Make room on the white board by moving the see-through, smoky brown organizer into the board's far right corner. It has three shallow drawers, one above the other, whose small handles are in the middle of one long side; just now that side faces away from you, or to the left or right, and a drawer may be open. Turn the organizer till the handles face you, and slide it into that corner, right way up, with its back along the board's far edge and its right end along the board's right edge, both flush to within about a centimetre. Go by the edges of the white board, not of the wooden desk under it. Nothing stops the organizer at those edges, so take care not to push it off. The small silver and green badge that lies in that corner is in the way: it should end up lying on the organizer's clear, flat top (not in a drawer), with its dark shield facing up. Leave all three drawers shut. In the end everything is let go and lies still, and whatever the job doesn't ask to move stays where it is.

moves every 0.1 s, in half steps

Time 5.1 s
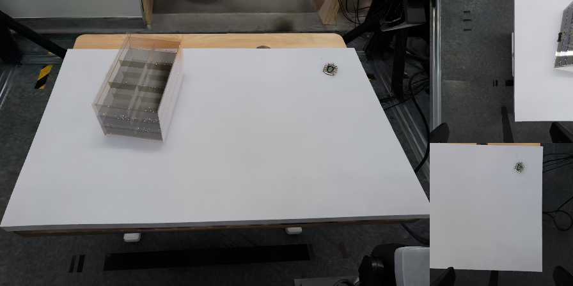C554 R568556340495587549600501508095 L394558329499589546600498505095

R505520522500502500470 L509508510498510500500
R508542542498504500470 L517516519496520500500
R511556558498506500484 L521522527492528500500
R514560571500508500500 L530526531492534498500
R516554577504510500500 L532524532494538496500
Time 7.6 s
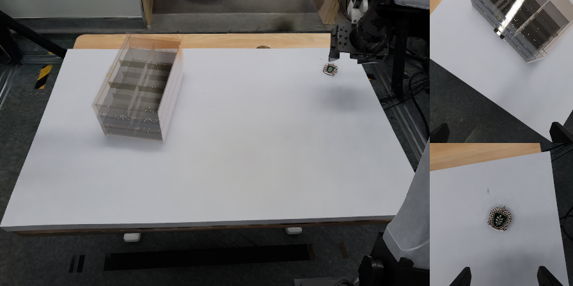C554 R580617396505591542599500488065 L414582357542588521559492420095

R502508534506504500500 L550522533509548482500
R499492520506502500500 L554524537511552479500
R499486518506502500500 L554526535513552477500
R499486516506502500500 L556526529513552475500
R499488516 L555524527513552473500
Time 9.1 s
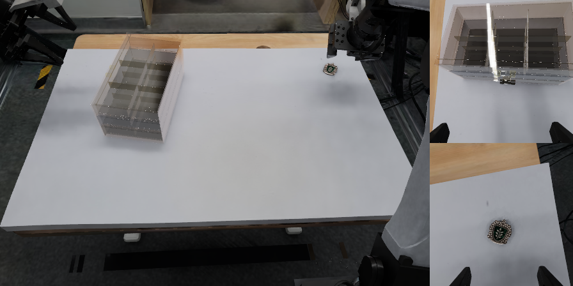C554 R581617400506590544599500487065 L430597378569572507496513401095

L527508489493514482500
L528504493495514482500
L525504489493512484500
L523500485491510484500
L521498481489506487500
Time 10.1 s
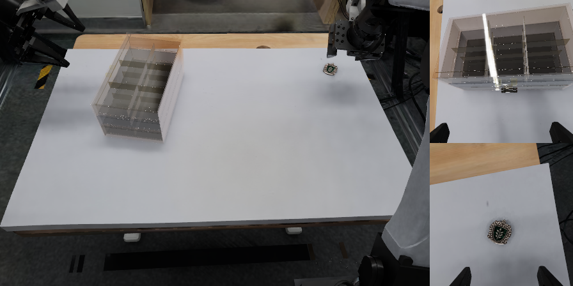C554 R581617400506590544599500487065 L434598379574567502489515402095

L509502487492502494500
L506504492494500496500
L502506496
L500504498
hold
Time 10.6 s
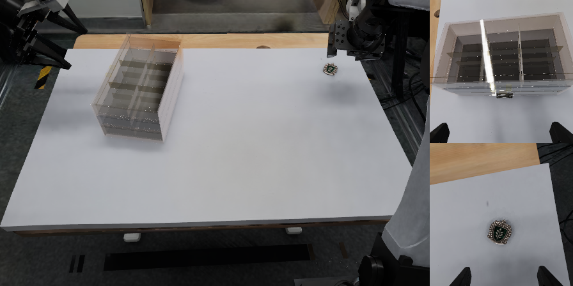C554 R581617400506590544599500487065 L435598377576565499489512401095

hold
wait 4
L498498504
R498512504500514500500 L504524502500502502500
R496526508498526500500 L512548501498506502500
R495536512498536500500 L520574499490504505500
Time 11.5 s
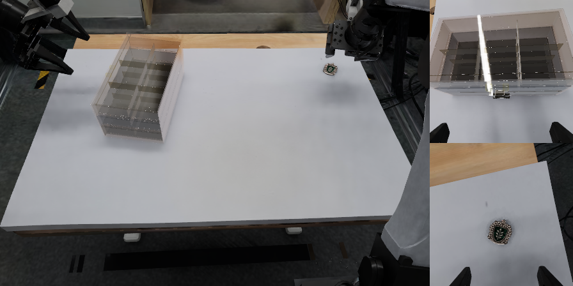C554 R580617400508590544599500483065 L435601376576565498488510401095

R497544516498540500500 L524586501486504507500
R503538512500536500500 L518578501486502507500
R509534514502540500500 L512578503486500507500
R511532515504544498500 L506578502486498509500
R511538521506536498500 L520560499490498509500
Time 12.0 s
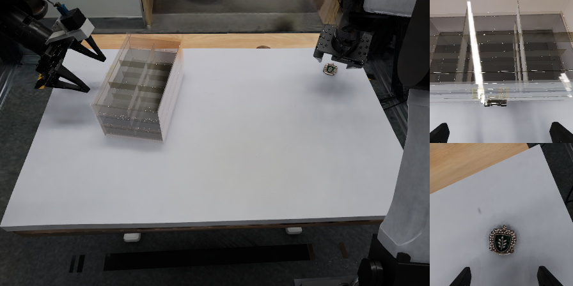C554 R579624402517590539593499463065 L440614376576565491486503401095

R511548521504526498500 L536546496494500508500
R515552521504516500500 L541528482496494506500
R519550525504512498500 L537510474502488506500
R517532521504508498500 L526490465506480506500
R515516515504506498500 L523462477518474505500
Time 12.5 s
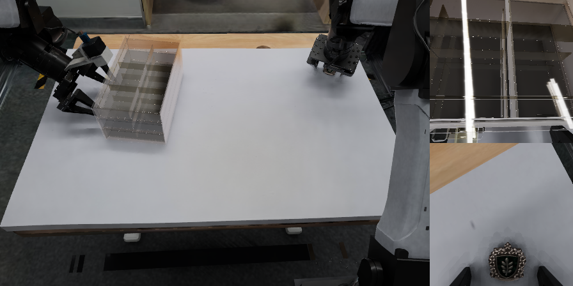C554 R579632406521590538589499454065 L447624366575565488491492401095

R513508509 L532466466516470505500
R510510503 L542470462514468503500
R510510503 L554474463514462503500
R510512501 L564474469514458501500
R508510502 L556474489512462501500
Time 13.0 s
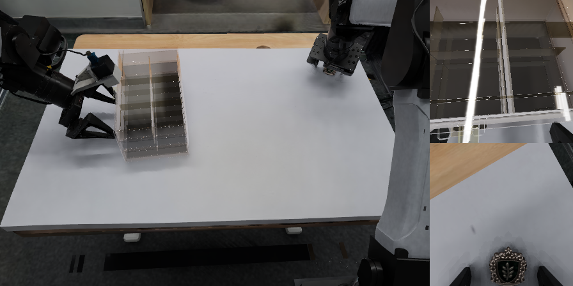C554 R579632406521590539589499454065 L454623353573568502508494401095

R508508502 L560474497512460499500
R506508498 L566474501512454499500
R506506496 L558474499512460499500
R504506496 L572472494512458497500
R502508494 L576472496512454495500
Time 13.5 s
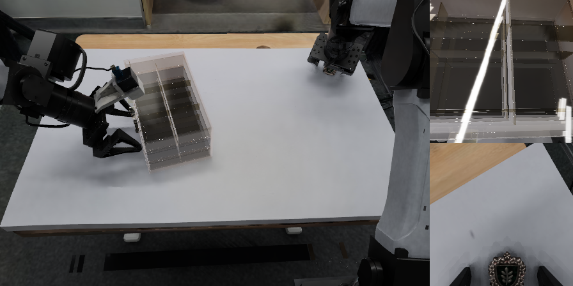C554 R580632407522589540588499453065 L466624345568571519532495405095

R502506494 L564472501512458495500
R502506494 L570470502510456493500
R502506494 L575468508512452493500
R500506494 L567466513512456493500
R500506494 L573462514514452491500
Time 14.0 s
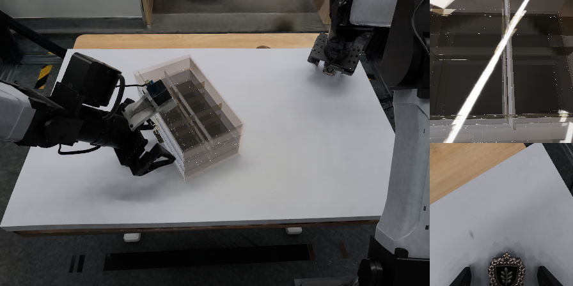C554 R580632407522589540588499453065 L479625339560573533551497414095

R500506494 L577462516514448491500
R500506494 L569460520516454491500
R500506494 L576460528515452489500
R500506494 L584460538515448489500
R500506494 L578458540515452489500
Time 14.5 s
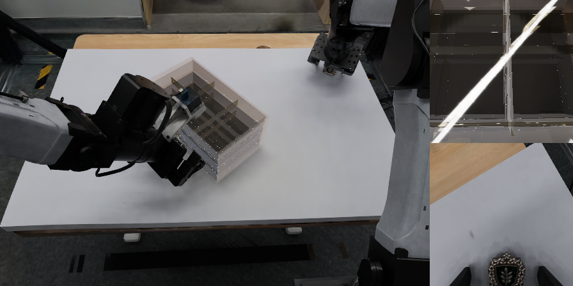C554 R580632407522589540588499453065 L492625336548575546569500428095

R500506494 L582458542515450487500
R500506496 L584456544515446487500
R500506494 L574456544515452487500
R500506496 L578456546515450487500
R500506496 L578458546515448489500
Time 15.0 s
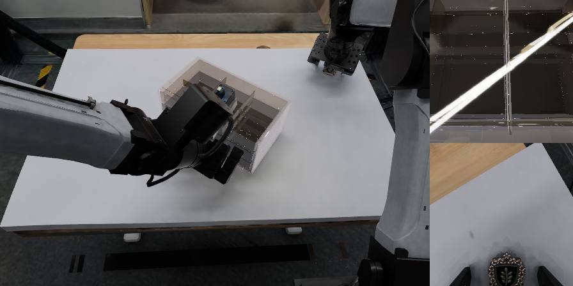C554 R580632407522589540588499453065 L507625338535575557584502446095

R500506496 L572458546515454489500
R500506496 L573458548517452489500
R500506496 L563460549515454489500
R500506496 L563460551515454489500
R500506496 L542462542516464491500
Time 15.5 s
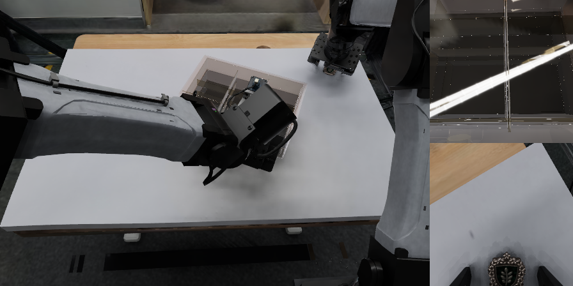C554 R580632407522589540588499453065 L521624343522574564594502465095

R500506496 L530464539516468491500
R500506496 L526466537516470493500
R500506496 L528466539518470493500
R500506496 L526468537518472493500
R500506496 L520470533516476495500
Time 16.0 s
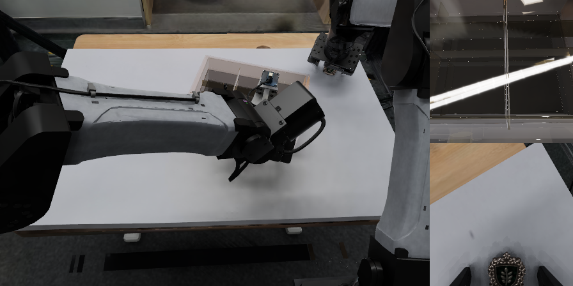C554 R580632407522589540588499453065 L526624346515574566597503475095

R500506496 L518470533516478493500
R500506496 L518470531516480493500
R500506496 L518472531516480495500
R500506496 L518474531518480495500
R500506496 L511474527518484495500
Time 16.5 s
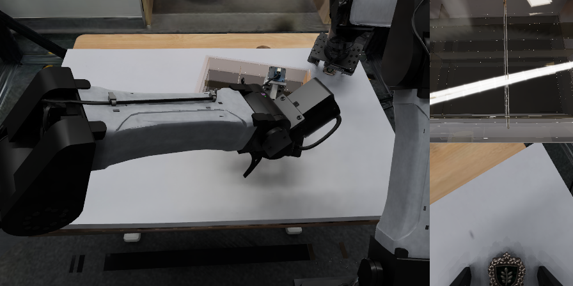C554 R580632407522589540588499453065 L529623348510574567598503482095

R500506496 L505474524516488495500
R500506496 L503474522516488493500
R500506496 L503474522516490495500
R500506496 L503476522516490495500
R500506496 L503476522516490495500
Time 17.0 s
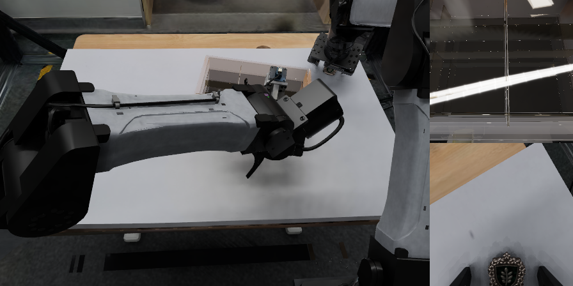C554 R580632407522589540588499453065 L529623348508573568599503485095

R500506496 L503476522514492495500
R500506496 L501480520512494495500
R500506496 L503482514508496496500
R500506496 L501488510506496496500
R500506496 L498490508
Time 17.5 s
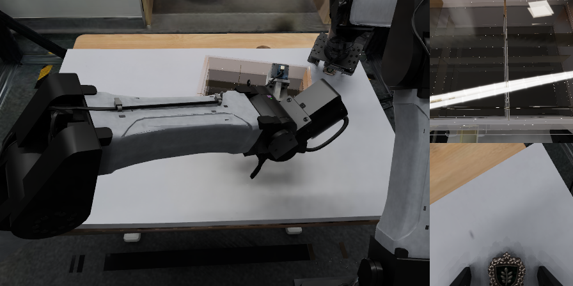C554 R580632407522589540588499453065 L530621349508569572599502487095

R500506496 L498494506
R500506496 L498496504
R500506496 L498496502
R500506496
R500506496
R500506496
R500506496
R500506496
R500506496
R500506496
R500506496
R500504496
R500502496
R500502496498500500495
R500502496498500500495
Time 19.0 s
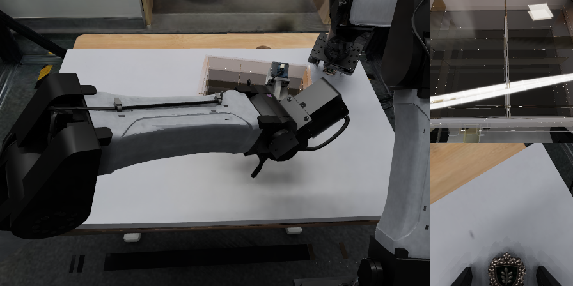C554 R580632407522589540588499453062 L531620350508568573599501488095

R500502496498500500493
R500502494498500500493
R500502494498500500493
R502502494498500500493
R502502494498500500493
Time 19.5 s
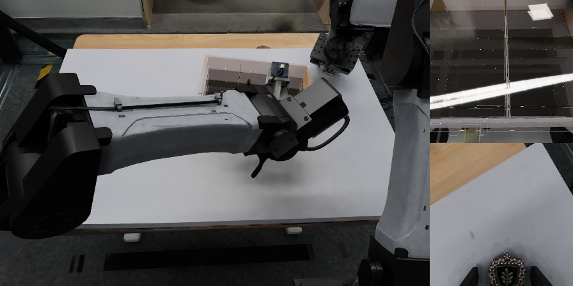C554 R580632407522589540588500452051 L531620350508568573599501488095

R502502494498500500493
R502500494498500500493
R500500496498500500493
R502500496498500500493
R502500496498500500493
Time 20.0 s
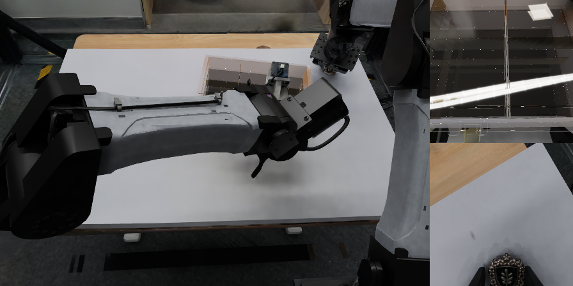C554 R580633407522589540588500452037 L531620350508568573599501488095

R502500496498500500493
R502500496498500500493
R502500496498500500493
R502500496498500500495
R500500496498500500495
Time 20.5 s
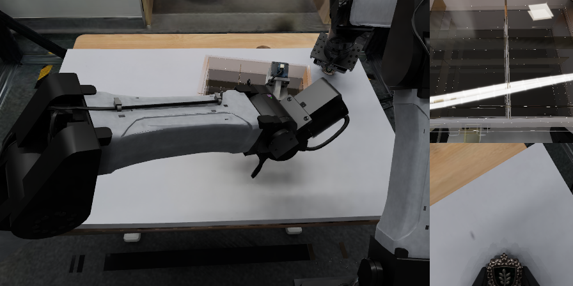C554 R580633407522589540588500452033 L530620350508568573599501488095

R502500496498500500506
R500500496
R502500496
R500500496
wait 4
R496470492 L493494484
R489442489 L486490467
R485414485 L479484451
R484414497 L494478456
R476372509512498499500 L504440456504502494500
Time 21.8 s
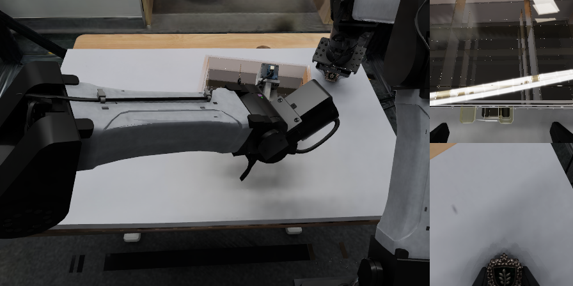C554 R580632399522593528588494452033 L525619348505570572599504489095

R469326526522498499500 L505412448504502494500
R472330536530498498500 L505426450
R474352543534498498500 L506450458
R457358524530498500500 L482446467500504500500
R442350511526500501500 L456432466496506502500
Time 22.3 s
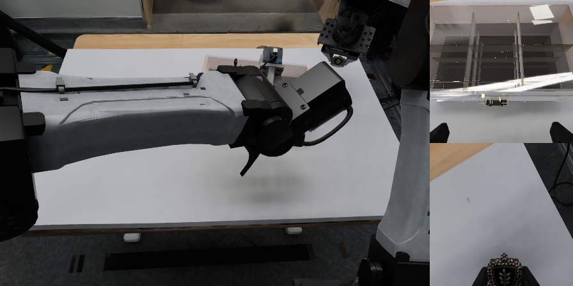C554 R578618397523594526588492453033 L523607343507569572599502489095

R445360519528500501500 L460438468496506502500
R437356515532504500500 L453446472494510500500
R434368505532510502500 L441478479490512505500
R428378494528514503500 L421508478487514511500
R440394503528512503500 L451510483488514505500
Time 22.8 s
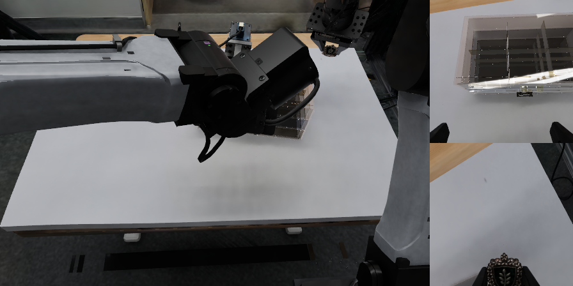C554 R568606392525594525587491451033 L508597341505571570599505488095

R436404499530512502500 L459498482490516501500
R432410496532514502500 L461490480490518497500
R421412484532516502500 L441492479490518501500
R434418495530512502500 L461492482492516498500
R432424494530514504500 L461492484492516498500
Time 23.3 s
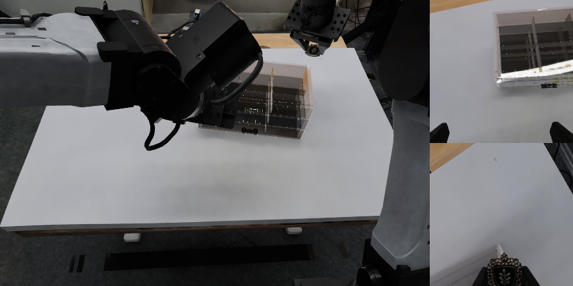C554 R556601385528593526584490446033 L495594341508574567599505484095

R431430490528516505500 L459498482490520499500
R423430478528518505500 L439502479488520501500
R435432489528514505500 L459500482490516501500
R431432486528514507500 L463494482492518498500
R433434483528516507500 L459500480490520501500
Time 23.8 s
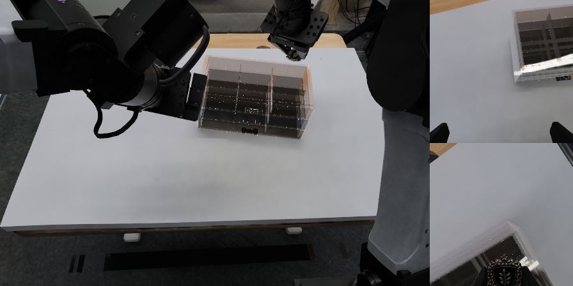C554 R545599378532592525580489441033 L482591341511577563598504479095

R423434474526518507500 L437504479486520503500
R435436483526512507500 L457502482490518501500
R431436482526514509500 L459500480490520501500
R431432482528516509500 L455508476486522503500
R421428476530518508500 L437508477484522503500
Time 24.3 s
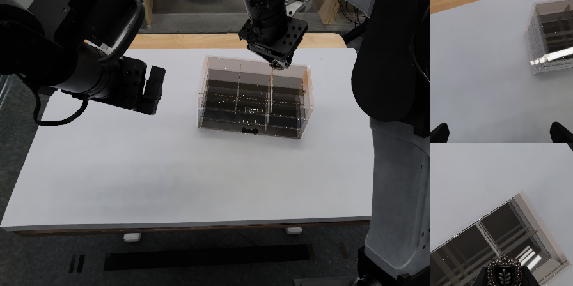C554 R534598370536591522575486435033 L467588341513579559597504475095

R429430488531514510500 L457508478488520503500
R452440500527510511500 L461506474488522503500
R477450513525508511500 L459510474486524503500
R489452523524508509500 L439510477484524503500
R485452525525504511500 L459510478486520501500
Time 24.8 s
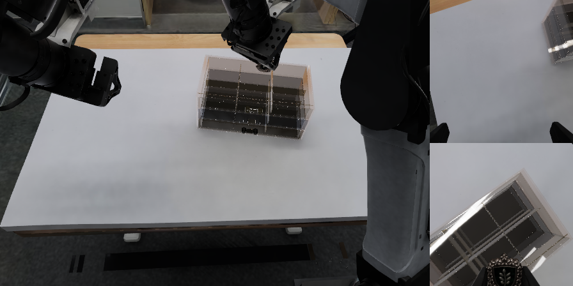C554 R529595366537590523573488433033 L452585341514582556596504471095

R483452525525504511500 L463508476486524501500
R481454525523502511500 L461510474486526501500
R483456523523502511500 L447508477484524501500
R487464517518500509500 L463508478488522499500
R493476510512500505500 L479510477488524499500
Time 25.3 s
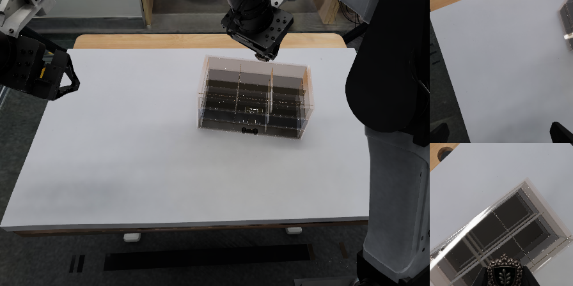C554 R528590368534589531572496430033 L438583340515585551594504467095

R494490506506500502500 L489510479490526497500
R494502502 L487508483490522497500
R496508500 L491502484492520496500
R496508498 L499502486494520496500
R496508498 L505498490496518494500
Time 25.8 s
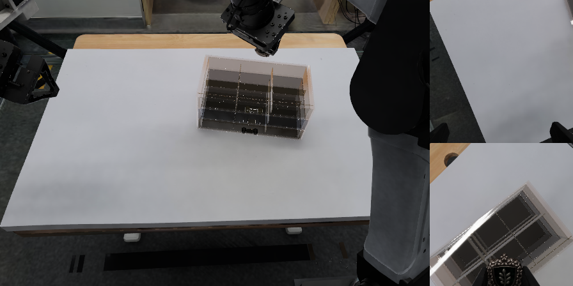C554 R527589369534588533572499430033 L431584338516587546592503462095

R498508498 L508494492498516494500
R498508500 L510490493498516492500
R500508500 L508490496500514492500
R500508502 L508490498500514492500
R500508502 L514492497500514494500
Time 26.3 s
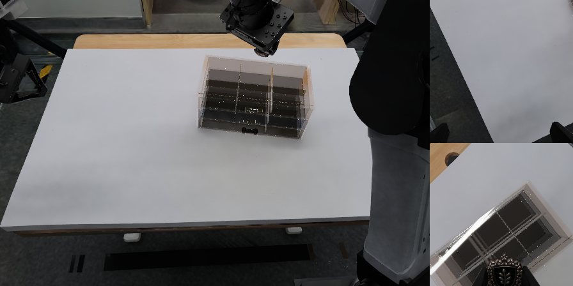C554 R527589369533588533572499430033 L427583338517588544591502460095

R500508500 L522494497500512494500
R500506500 L526494497500512492500
L526496497500510492500
L526496499500510492500
L524496499500510492500
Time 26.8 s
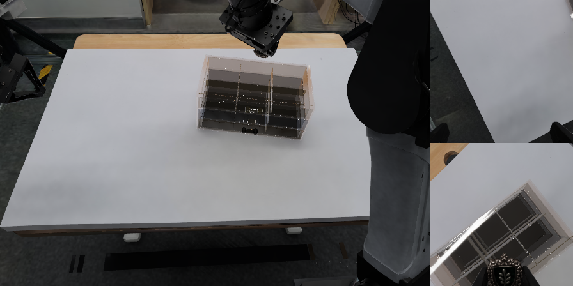C554 R527589369534588532572498430033 L428583337519588544591502458095

L522496499502508494500
L516500499500506496500
L510502501
L508502502
L504502502
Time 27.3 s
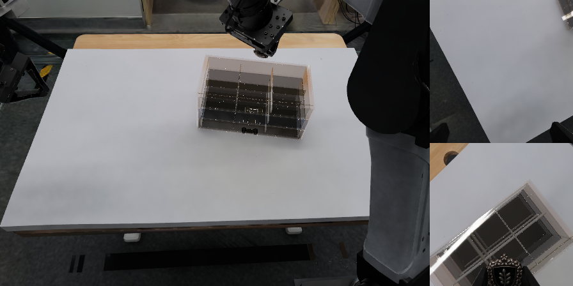C554 R527589369534588532572498430033 L430582337522587543590499455095

hold
hold
hold
hold
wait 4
R510526507500498500500
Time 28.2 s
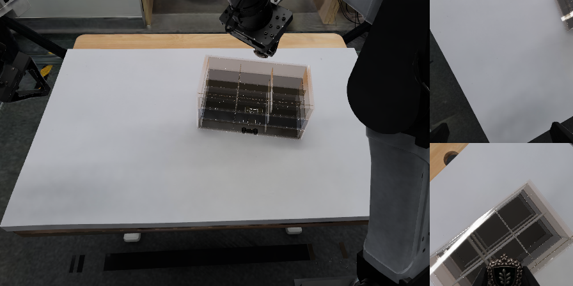C554 R527590369534588532572498430033 L430582337522587543589499455095

R519546513
R523560515
R519532513
R513518517504496506500
R509514514504494506500
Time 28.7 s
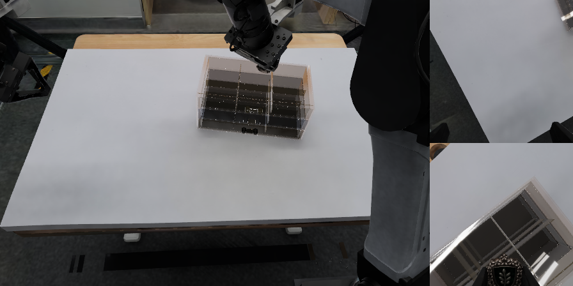C554 R530600371535589531572496430033 L430583337522587543589499455095

R509518510504494504500
R508514506502494504500
R506506506504494506500
R504498506504496506500
R504498502502496506500
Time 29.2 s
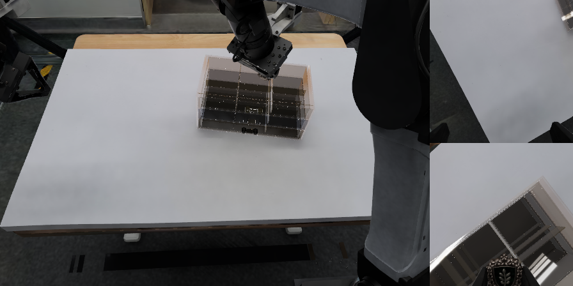C554 R531606372535588531573495431033 L430583337522587543589500455095

R502496502502498506500
R502502498502498504500
R502502496
R504500496
R504498496
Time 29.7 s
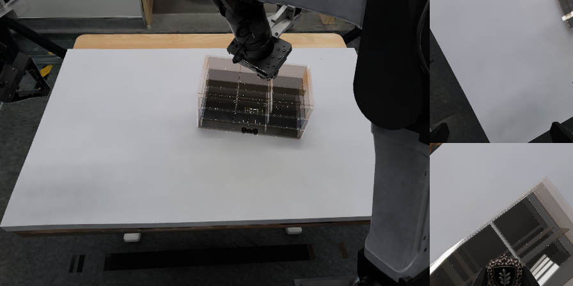C554 R531606372535588532573496431033 L430583337522587543589500455095

R504498496500498504527
R504498496500498504527
R502498496500498504516
hold
hold
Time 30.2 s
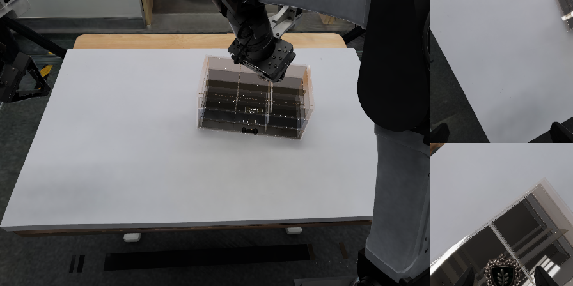C554 R532606372534588533573497432059 L430583337522587543589500455095

hold
R500498496
hold
hold
R500498496
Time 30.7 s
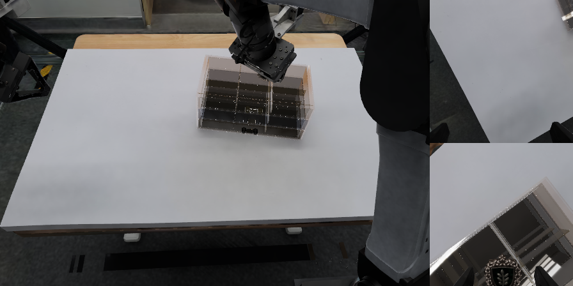C554 R532606372533589533573498432059 L430583337522587543589500455095

hold
hold
R479478489500498500535
R459458478502496498535
R436460469504494498519
R418468464508494498500
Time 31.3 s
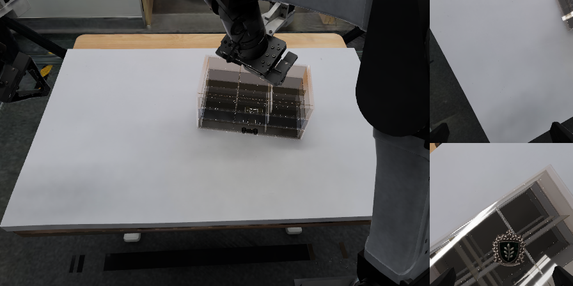C554 R525603368531589533576497436094 L430583337522587543589500455095

R420484460508498496500
R451488475508502496500
R453490480510504495500
R449494481510504493500
R437496475512504491500
